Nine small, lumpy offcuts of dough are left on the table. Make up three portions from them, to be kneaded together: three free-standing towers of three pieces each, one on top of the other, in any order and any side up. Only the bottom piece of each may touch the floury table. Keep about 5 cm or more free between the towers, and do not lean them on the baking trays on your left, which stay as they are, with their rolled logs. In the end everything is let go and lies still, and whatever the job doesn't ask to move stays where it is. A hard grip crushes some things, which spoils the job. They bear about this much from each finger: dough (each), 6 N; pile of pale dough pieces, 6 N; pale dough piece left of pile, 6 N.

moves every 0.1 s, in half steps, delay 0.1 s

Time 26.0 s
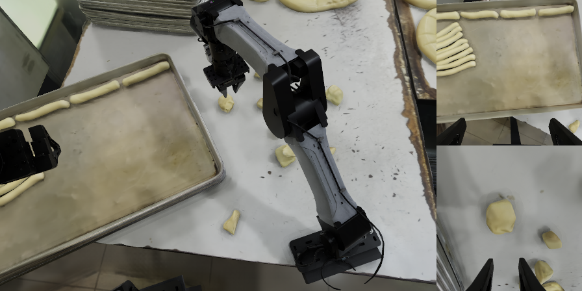C564 R500656368505600498590496544029 L416602298486589544595500530095

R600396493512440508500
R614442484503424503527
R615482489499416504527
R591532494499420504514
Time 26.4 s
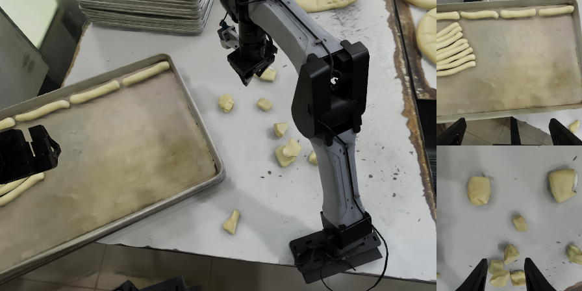C564 R519645367503600500575498566055 L416602298486589544595500530095

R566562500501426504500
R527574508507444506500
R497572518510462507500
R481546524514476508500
